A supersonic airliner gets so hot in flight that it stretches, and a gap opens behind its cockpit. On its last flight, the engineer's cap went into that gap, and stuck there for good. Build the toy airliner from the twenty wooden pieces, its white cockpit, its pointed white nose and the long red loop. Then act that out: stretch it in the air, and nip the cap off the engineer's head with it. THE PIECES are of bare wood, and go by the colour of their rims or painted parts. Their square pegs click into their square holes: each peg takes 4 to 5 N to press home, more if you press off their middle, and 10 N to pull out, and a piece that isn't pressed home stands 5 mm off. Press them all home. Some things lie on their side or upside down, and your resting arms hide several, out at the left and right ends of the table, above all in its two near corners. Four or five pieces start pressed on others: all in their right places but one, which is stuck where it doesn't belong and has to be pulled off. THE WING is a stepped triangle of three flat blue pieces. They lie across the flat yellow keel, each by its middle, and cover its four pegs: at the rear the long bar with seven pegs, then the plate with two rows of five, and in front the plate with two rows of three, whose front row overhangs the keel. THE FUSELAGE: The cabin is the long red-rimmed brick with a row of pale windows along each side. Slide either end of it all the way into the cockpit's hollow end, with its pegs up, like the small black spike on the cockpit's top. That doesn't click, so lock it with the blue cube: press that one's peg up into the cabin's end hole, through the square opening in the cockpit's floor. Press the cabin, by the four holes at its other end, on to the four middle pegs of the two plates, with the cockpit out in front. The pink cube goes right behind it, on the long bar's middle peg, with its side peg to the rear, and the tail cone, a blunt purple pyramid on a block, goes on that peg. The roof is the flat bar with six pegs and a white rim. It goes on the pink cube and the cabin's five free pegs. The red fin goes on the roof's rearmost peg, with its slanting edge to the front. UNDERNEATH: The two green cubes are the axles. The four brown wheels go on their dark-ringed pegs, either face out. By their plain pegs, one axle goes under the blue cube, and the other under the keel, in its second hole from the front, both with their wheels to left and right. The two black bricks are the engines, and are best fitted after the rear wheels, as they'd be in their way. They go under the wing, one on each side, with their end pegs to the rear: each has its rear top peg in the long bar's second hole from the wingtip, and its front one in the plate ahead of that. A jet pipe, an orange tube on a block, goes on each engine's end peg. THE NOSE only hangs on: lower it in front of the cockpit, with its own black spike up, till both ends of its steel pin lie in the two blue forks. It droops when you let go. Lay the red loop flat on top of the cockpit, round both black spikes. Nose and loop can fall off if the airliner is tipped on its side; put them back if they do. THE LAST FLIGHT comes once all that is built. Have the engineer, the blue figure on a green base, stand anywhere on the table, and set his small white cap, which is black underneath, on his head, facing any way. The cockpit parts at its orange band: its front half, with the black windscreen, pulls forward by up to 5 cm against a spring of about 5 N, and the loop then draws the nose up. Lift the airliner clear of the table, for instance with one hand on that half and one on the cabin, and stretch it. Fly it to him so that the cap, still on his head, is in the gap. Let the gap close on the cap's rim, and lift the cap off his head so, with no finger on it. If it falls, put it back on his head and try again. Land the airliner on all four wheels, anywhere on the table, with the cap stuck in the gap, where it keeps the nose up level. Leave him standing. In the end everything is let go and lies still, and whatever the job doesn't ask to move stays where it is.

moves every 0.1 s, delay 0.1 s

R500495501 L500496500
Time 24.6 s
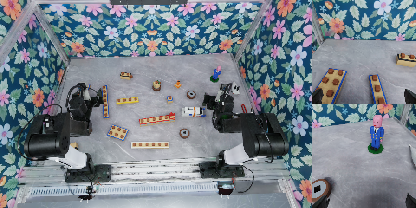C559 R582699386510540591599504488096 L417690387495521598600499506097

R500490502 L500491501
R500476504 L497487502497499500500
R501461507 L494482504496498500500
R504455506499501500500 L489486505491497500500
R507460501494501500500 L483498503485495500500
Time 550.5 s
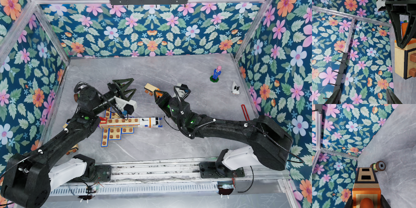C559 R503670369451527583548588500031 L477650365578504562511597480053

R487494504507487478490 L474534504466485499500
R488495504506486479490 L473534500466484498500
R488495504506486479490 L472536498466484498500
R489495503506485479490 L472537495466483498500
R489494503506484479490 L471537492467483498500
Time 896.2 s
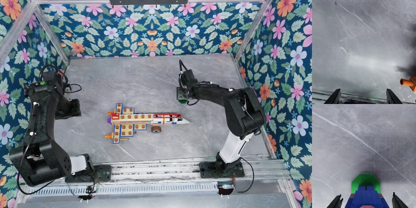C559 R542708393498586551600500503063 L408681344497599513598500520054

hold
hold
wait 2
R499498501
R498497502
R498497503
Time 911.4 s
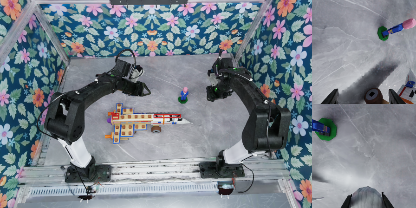C559 R571689374496597523598499522036 L489690382566571522573446457059

R471485526502499500490 L549504515507515485500
R477487521 L539503511506512488500
R477487519502500500490 L535503507506511488500
R474487519502500499490 L534500507507511488500
R466486524502499499490 L539502507507512487500
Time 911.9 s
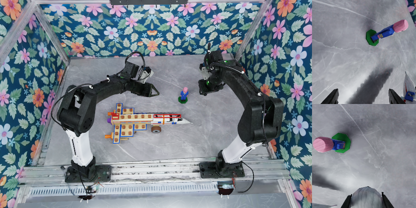C559 R561686381495597524597499525036 L501695385575564516561440449059

R475490517 L531502506506510489500
R478493514501500500490 L522502503504508491500
R480495511501501499490 L514498503503506493500
R476495513502500499490 L512498503503505494500
R477495512 L511500503502504495500
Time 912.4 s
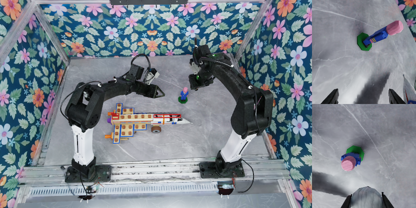C559 R550684387494597524596499528036 L509698385581558511553437444059

R483498510502500500490 L509500502502504495500
R489499509502500501490 L509498502503503495500
R491501508 L509496502503503495500
R490500509503500501490 L508497502502503496500
R490501509504500501490 L507498501501503496500
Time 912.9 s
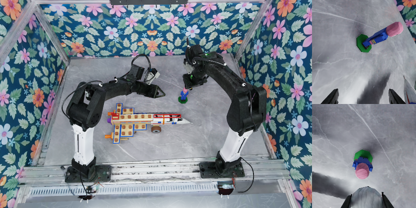C559 R544685388493597523596500529036 L509699386581557511552437443059

R492503509504500501490 L507498500501503497500
R495504508504500501490 L507498500501503497500
R497506506 L507498500501503497500
R497505505 L507499500501503497500
R497502506 L507498500501503497500
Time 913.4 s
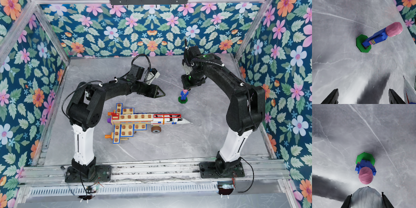C559 R543687389492597524595500530036 L509699386582557511552436443059

R497501506 L506498501501503497500
R497500505 L506497501502502497500
R497500505 L505497502502502497500
R497500504 L505498501502502497500
R497500504 L505498501502502498500
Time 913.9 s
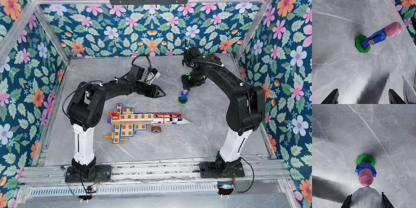C559 R543687390492597525595500530036 L510699386582556510551436442059

R497500504 L504498501501502498500
R498500504 L504499501501502498500
R498500504 L504499501501502498500
R498500504 L504499501501502498500
R498500503 L504499501501502498500
R498500503 L504499501501502498500
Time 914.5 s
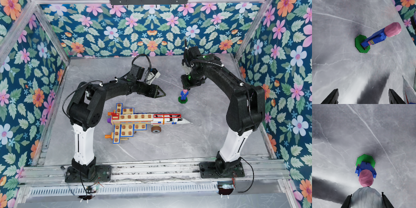C559 R542687390492596526595500530036 L510699386582556510551436442059

R498500503 L504499500
R498500503 L503498501
R498500503 L502497501
R498500503 L502498501
R499500502 L502498501
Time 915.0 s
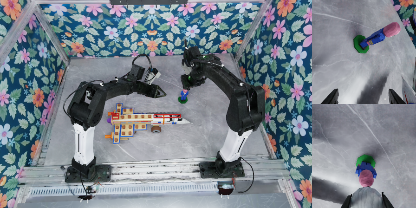C559 R542687390492596526595500530036 L511699386583555509549435442059

R500500502 L502499501
L502499501
L501499501
L501498500
L501498500
L501498500
L501498501
L501498501
L501499501
L501498501
R500503502499500499490 L501498501
R499506504 L501499500
R499507505499499499490
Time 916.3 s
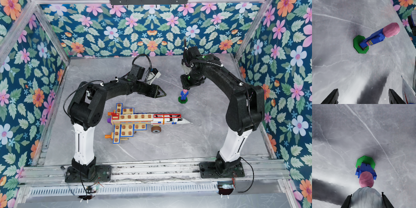C559 R542688391492596526595500530036 L511699386583555509549435442059

R499503505
R499500505
R499499505
R499500504
R500502502
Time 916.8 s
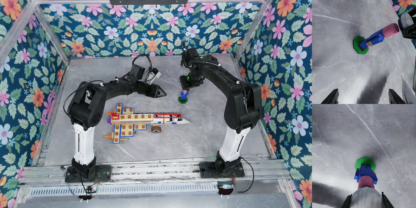C559 R542691392493597525596500530036 L511699386583555509549436441059

R500503501
R500504500
R501503500
R501502499
R501502499
